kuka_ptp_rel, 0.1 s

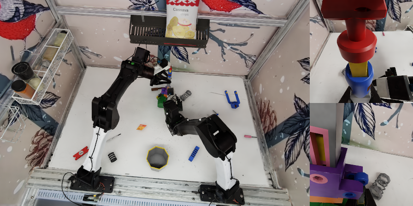R joints 40 122 62 42 42 -2, 477 -65 103, 97 -8 -25, -2 -97 24, 8. L joints -19 141 142 -51 62 48, 489 -22 231, -1 -92 -39, -100 1 -1, 18. Camera -92 14 935, 53 3 -85, 8 -100 1

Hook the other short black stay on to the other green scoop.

R: GRIP(20.9)
L: GRIP(4.8)
